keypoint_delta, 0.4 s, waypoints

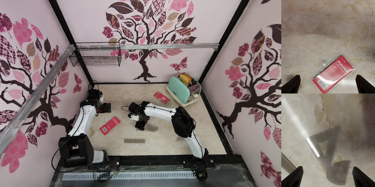R 9 828 380, -1 100 0, 41 0 91, 81. L -282 716 451, -4 89 45, 100 -1 9, 92. Camera 881, 0 76 64, 100 1 0

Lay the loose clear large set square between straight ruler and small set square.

R464498503489501501519501496 L500500500504500501496500500
